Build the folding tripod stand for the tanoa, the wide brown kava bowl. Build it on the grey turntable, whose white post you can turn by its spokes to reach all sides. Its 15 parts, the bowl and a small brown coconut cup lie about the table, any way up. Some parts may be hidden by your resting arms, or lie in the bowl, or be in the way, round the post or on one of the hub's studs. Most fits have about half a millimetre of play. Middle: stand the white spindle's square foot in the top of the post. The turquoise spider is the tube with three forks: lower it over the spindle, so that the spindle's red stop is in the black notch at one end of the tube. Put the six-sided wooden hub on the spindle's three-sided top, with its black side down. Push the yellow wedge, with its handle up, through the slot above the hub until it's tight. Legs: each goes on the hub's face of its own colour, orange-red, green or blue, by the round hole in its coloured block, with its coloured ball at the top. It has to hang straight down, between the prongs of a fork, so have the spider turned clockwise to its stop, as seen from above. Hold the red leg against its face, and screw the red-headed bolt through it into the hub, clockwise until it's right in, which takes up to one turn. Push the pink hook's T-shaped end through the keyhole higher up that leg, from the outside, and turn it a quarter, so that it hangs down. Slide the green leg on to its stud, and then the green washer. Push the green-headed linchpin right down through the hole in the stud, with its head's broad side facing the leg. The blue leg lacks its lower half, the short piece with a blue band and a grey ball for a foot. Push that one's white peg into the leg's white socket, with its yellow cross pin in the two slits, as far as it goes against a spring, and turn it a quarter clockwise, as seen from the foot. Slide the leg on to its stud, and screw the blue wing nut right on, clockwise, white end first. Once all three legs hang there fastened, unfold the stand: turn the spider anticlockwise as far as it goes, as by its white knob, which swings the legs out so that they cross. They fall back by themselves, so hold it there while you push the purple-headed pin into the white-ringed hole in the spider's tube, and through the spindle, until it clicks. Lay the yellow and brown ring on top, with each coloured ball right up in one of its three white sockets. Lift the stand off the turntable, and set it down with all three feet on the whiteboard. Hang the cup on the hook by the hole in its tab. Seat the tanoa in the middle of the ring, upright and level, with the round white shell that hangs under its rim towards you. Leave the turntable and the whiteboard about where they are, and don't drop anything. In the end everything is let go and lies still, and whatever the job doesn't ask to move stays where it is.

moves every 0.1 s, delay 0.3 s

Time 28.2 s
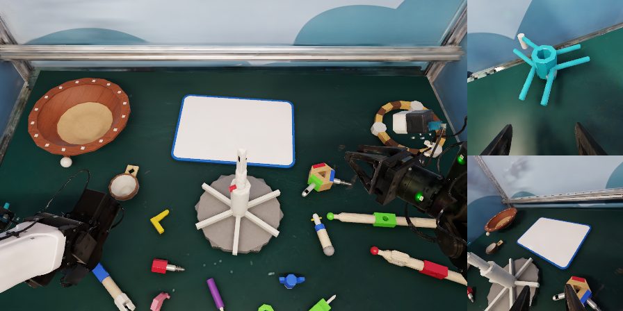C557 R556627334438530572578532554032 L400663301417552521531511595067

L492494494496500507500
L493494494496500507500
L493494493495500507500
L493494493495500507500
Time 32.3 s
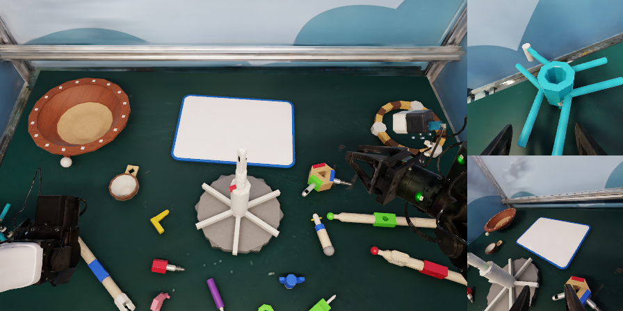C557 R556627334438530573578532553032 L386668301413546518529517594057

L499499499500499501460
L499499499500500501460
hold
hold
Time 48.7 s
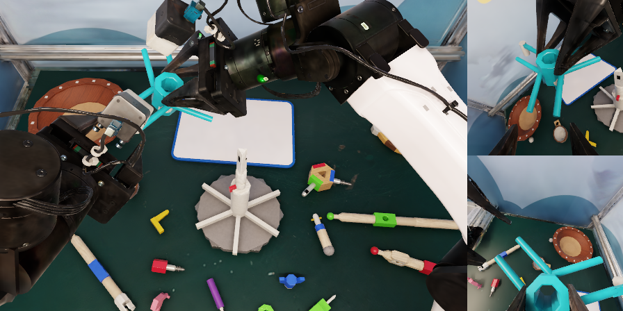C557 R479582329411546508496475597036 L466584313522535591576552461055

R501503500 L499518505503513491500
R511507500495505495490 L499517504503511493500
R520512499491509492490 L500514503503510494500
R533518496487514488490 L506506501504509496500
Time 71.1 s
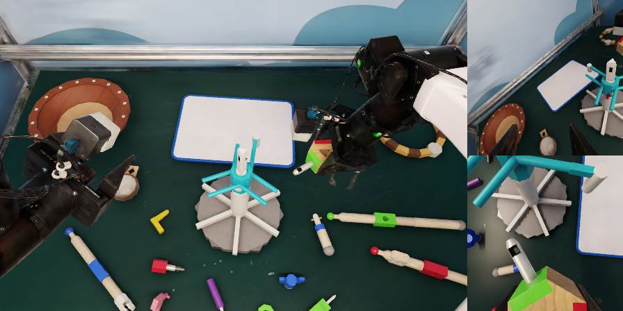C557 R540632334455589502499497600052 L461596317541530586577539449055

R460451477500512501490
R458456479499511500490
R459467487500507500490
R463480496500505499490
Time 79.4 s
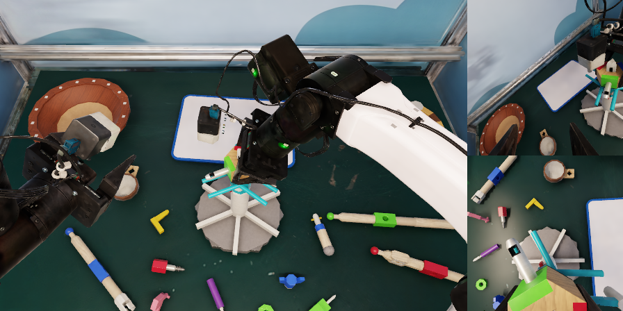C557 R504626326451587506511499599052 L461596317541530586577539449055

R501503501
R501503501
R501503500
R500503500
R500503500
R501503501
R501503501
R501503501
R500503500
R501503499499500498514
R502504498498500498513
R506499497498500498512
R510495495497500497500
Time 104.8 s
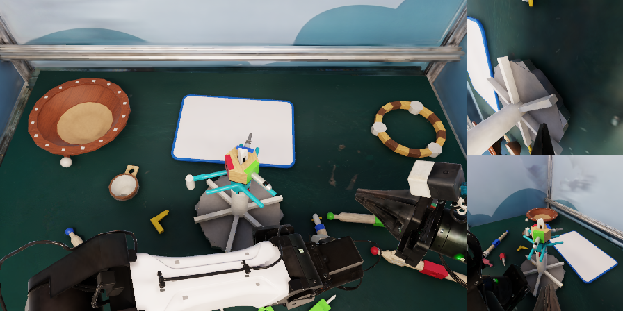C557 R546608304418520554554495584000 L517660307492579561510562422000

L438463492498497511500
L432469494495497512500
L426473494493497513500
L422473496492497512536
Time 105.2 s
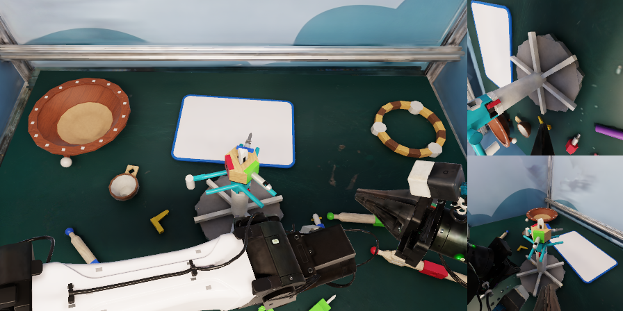C557 R546608304418520554554495584000 L508643304493579561512561422000

L424471496492497509536
L431476495491498508523
L434484496489498507500
L434489497487497505500
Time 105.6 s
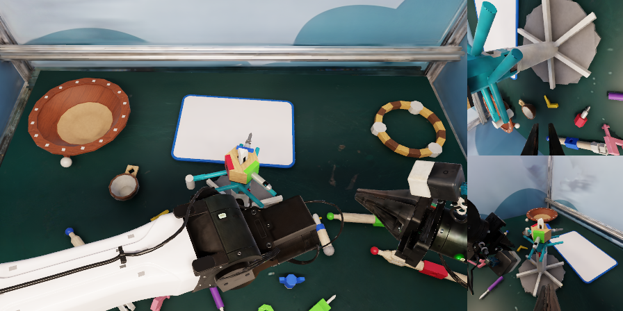C557 R546608304418520554554495584000 L494634306490582556515557419024

L437492497487497504500
L439496499487496501500
L442501500486495498500
L448505500486494498500
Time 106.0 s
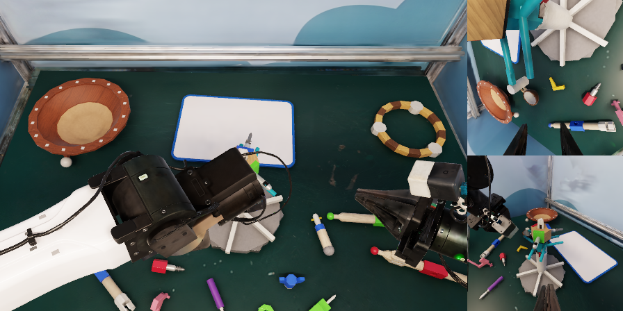C557 R546608304418520554554495584000 L479628309490586549521550416036

L454510502486492495500
L460515505485490493500
L470514500488492494500
L477522502487491493500
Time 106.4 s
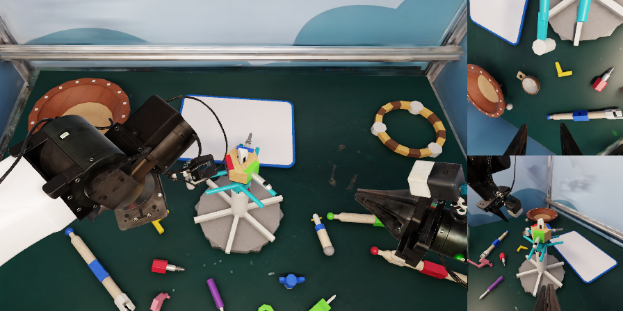C557 R546608304418520554554495584000 L464626315492592539533540414036

L484531504485490491500
L487529499486492494500
L490534500486489494500
L497535499486489493500
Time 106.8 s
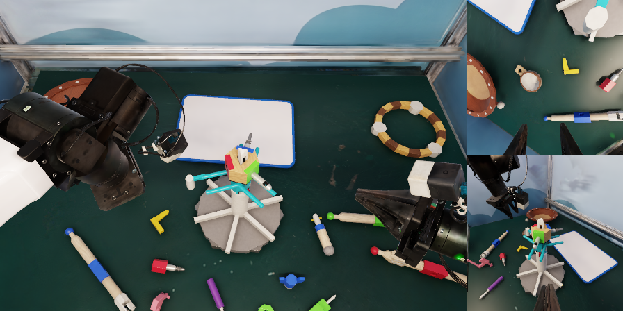C557 R546608304418520554554495584000 L456629321498595532547529417036

L498534499487488493500
L500540496486487495500
L505540491487489496500
L508539488487490497500
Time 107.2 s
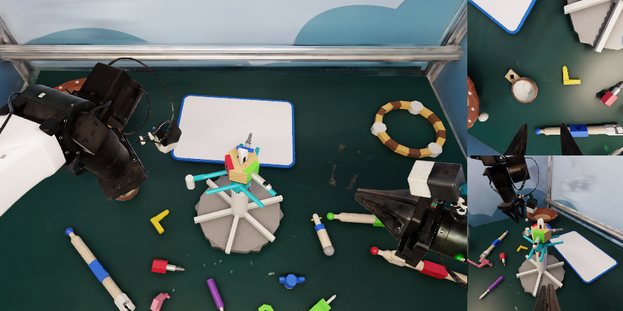C557 R546608304418520554554495584000 L455639327505597523557516419036

L508535485489492499500
L508529482490494501500
L507523480491496502500
L504520480492497503500
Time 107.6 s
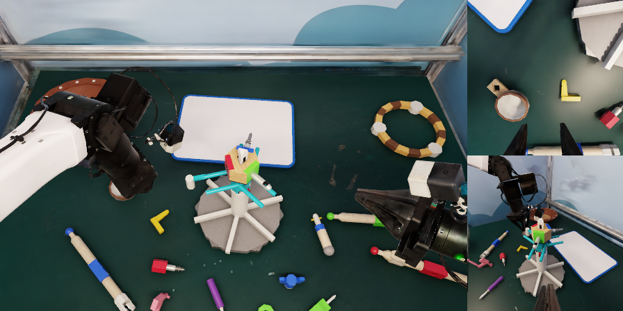C557 R546608304418520554554495584000 L457650330509598516565506424036

L498516479492497503500
L496515478492497504500
L495514478492498504500
L496515477492498505500
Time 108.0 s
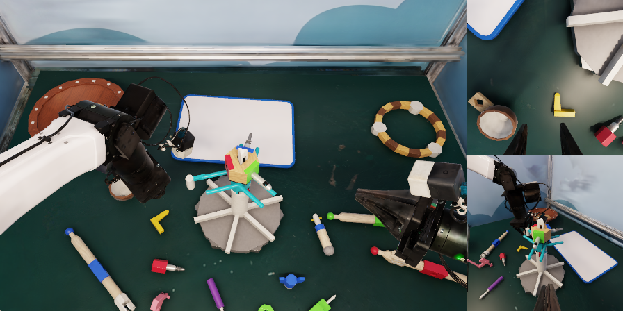C557 R546608304418520554554495584000 L462656330511598514567503425036

L495515476491499505500
L494515476491499505500
L493514477492498505500
L492512477492498505500
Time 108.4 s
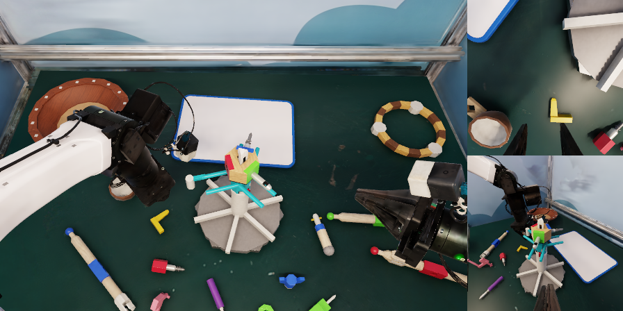C557 R546608304418520554554495584000 L464658330511598513567503426036

L491509478492498505500
L490508479492498505500
L489507479492498505500
L489507479492499505500
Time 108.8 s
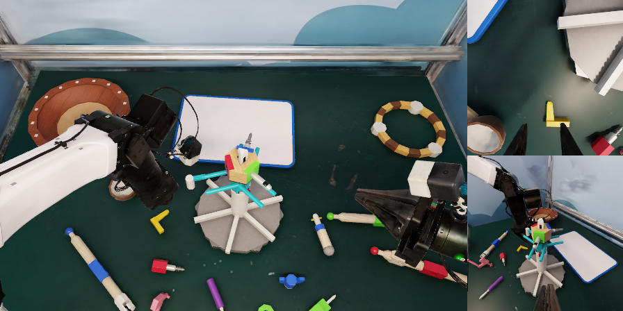C557 R546608304418520554554495584000 L465660329511599513567502426036

L489507479492499505500
L490506481493499505500
L492503485494499504500
L494501490497499503500
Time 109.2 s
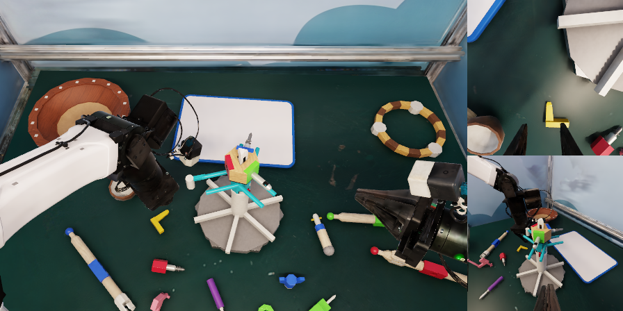C557 R546608304418520554554495584000 L465661328511599512567502426036

L496499495
L497499498
L499497501
L500497502
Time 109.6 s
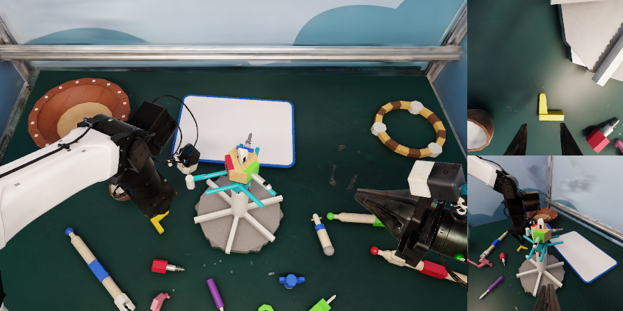C557 R546608304418520554554495584000 L463662324508600506568499426036

L500497502
L501497502
L501497502
L501497501
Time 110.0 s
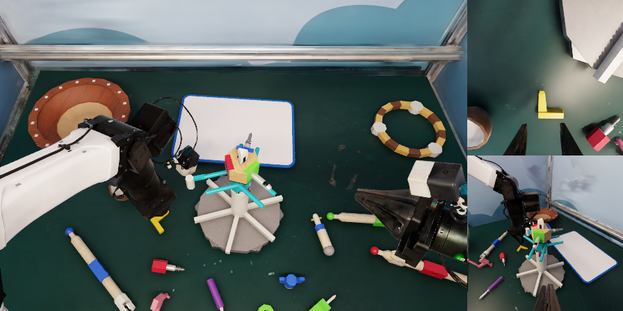C557 R546608304418520554554495584000 L463663324507600505568499427036

L501497501
L501498501
hold
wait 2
L503509505502500499500
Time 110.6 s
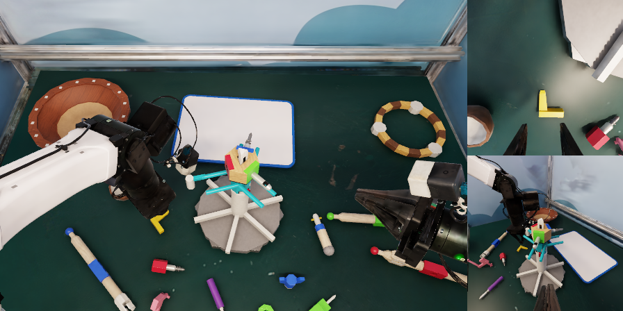C557 R546608304418520554554495584000 L463662324507600506568500427036

L505516509503500499500
L504516508503500499500
L504519507
L502522504500500500500
L501523502
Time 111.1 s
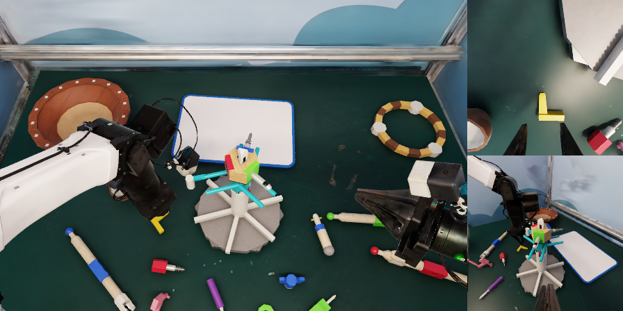C557 R546608304418520554554495584000 L463663324508599508568500426036

L501522501497500501500
L501520501497500501500
L500520500497500501500
L500519499497500501500
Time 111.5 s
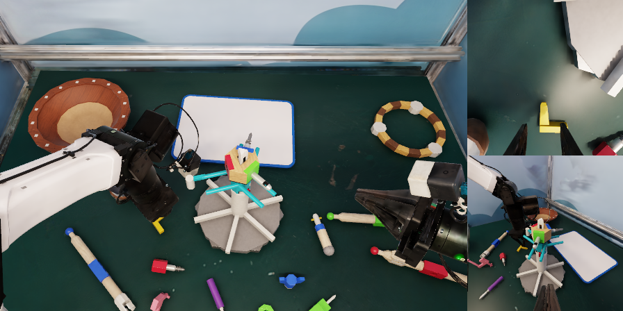C557 R546608304418520554554495584000 L464667325509599510568501426036

L499519498497500502500
L500519498497500502500
L500517498497500502500
L499515498497500501500
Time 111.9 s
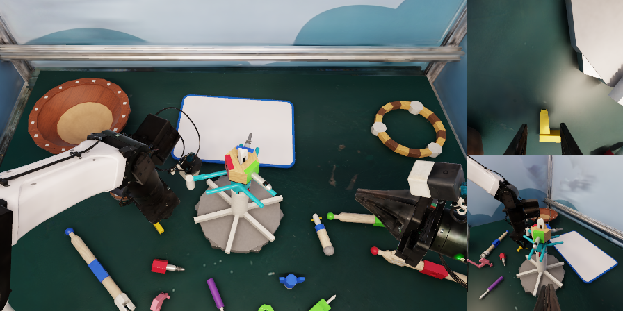C557 R546608304418520554554495584000 L464670325508599509568501426036

L498512498497500501500
L498511498497500501500
L498510498497500501500
L498510498497500501500
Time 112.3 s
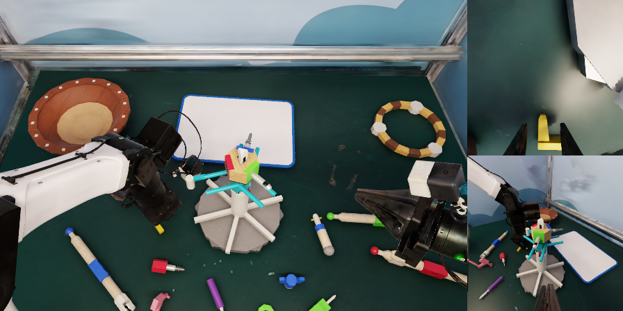C557 R546608304418520554554495584000 L464672325508599509568501426036

L498509498497500501500
L499506499
L499503499
hold
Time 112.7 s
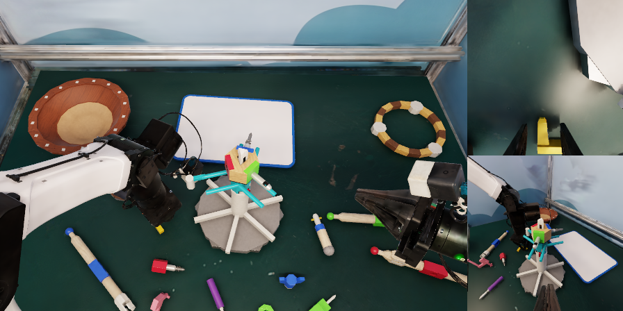C557 R546608304418520554554495584000 L464674325507599508568501426036

hold
hold
L500499500500500500465
L500499500500500500465
L500500500500500500486
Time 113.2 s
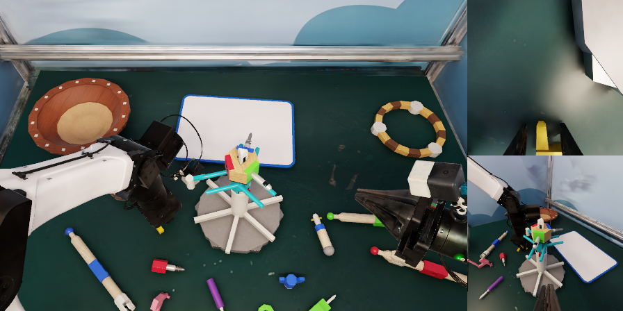C557 R546608304418520554554495584000 L464675325507600506568500426036

L500500501500500500492
L500500501500500500492
L500500501500500500492
hold
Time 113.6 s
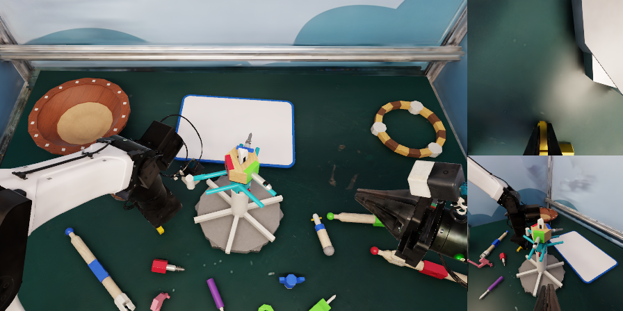C557 R546608304418520554554495584000 L464675325507600506568500426010

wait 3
R502496505494506502523 L498487495498500501492
R504492510488512504523 L495475490496500503492
R505480515485517506516 L491458494497499502492
R504469516484520508500 L489444500500498501492
R503467514487519508500 L489438506505496499492
R503473511489516508500 L490439508508494498492
R504478510490514507500 L492443507508493497492
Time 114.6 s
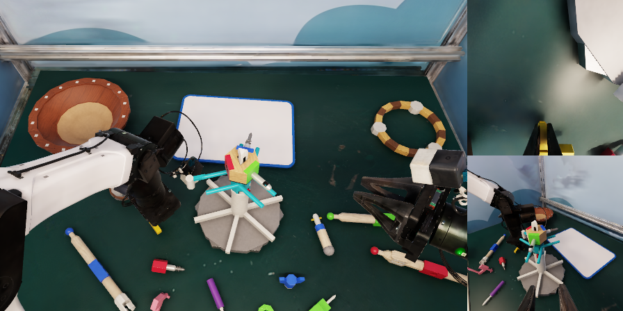C557 R546605306422522559561504579022 L463670324505600503568499427010

R504487508492511505500 L494460503506494498492
R502486506494509504500 L497460506507492497492
R501486505496508504500 L500457508510491495492
R499481505497507505500 L502447514513489494492
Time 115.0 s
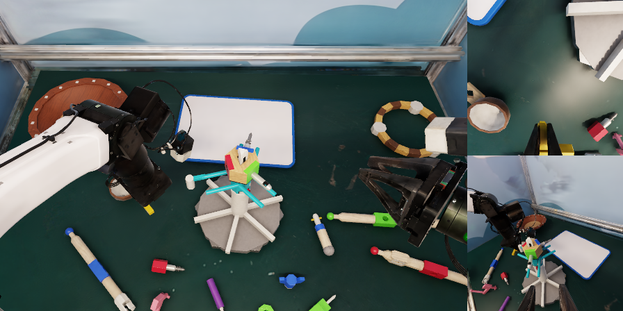C557 R546596309428522566570515570022 L461654328508599510571502430010

R500484504499506504500 L501454512512490494492
R498487505499505503500 L505453512513489492492
R496489506500504502500 L508454511513488491492
R495488506501503502500 L509455511514488491492
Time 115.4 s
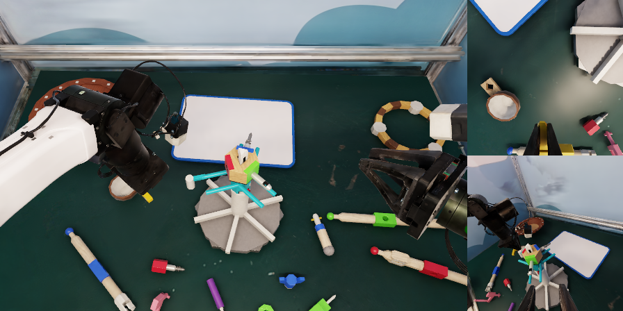C557 R545593310431522569572521566022 L461645331510598517576504435010

R498488505502503501500 L514449513516486488492
R501486504503503501500 L519446514518485485492
R502485503504503501500 L517453512516487487492
R501486502504502501500 L520451513517486484492
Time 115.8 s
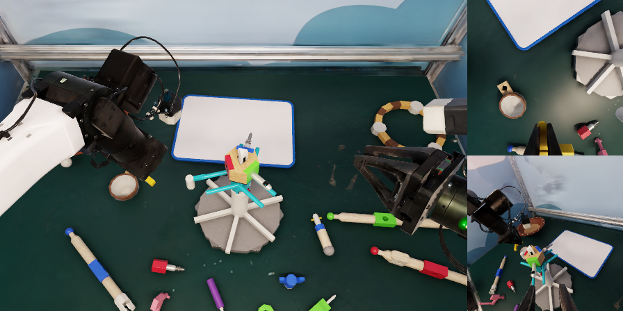C557 R543593311431524568572525564022 L463636334513595527582505443010

R501488501504502501500 L523449513517485482492
R501488501504502501500 L528445513518483478492
R500489501504501501500 L532441513519483475492
R500490500503501500500 L533441511519482473492
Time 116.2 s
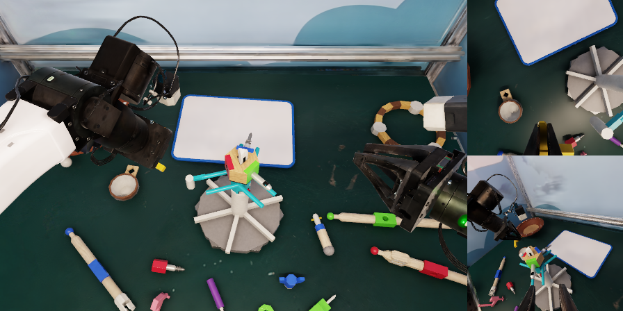C557 R544593311432524569573525563022 L468627337519590539589501454010

R500494500 L533442510518482472492
R500498500 L534445508516483471492
L533449506514484470492
R500502500 L533453503512485470492
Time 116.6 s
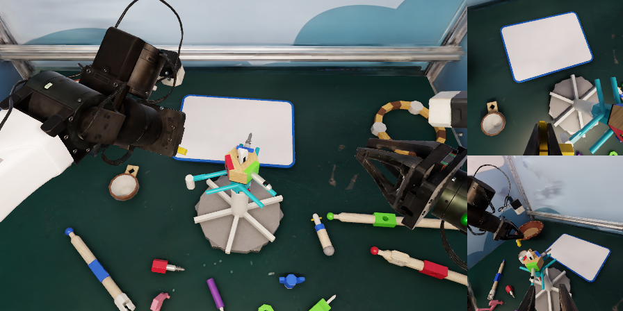C557 R544590311432521571574524563022 L477618339528580552594489466010

R500502500 L533456501511485469492
R500502499 L533456499510486468492
R500502499 L533455498509487467492
R500502500 L533455497508488466492
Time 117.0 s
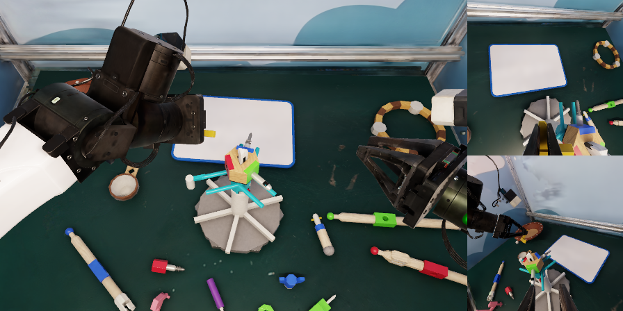C557 R544589311433521571574523563022 L488609340538568563592470477010

R500502500 L533455495507488466492
R500502500 L533457493506489465492
R500502500 L532458492505490465492
R500502500 L532461491504491465492
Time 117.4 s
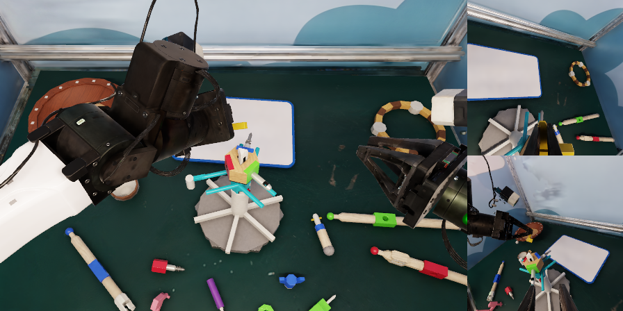C557 R544589311433521571574523563022 L500604338546555569584448485010

R500502500 L532462491503491464492
R500502500 L533468489502493465492
L533474488501494467492
R500502500 L523479493501495475492
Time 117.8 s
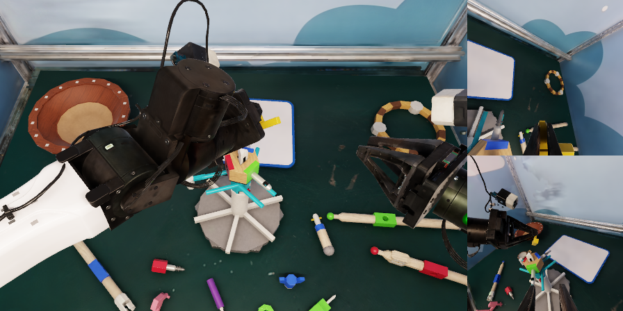C557 R544589311433521571574523563022 L511599335554542573569428491010

L520484494500496479492
L517487495500496481492
L518490493500497482492
L517492493500498485492
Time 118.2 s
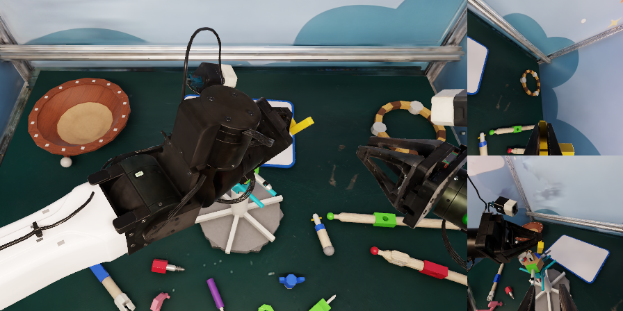C557 R544589311433521571574523563022 L521596330560530574550414494010

L512493494501498488492
L508492496501498490492
L506493495501499491492
L506494495501499492492
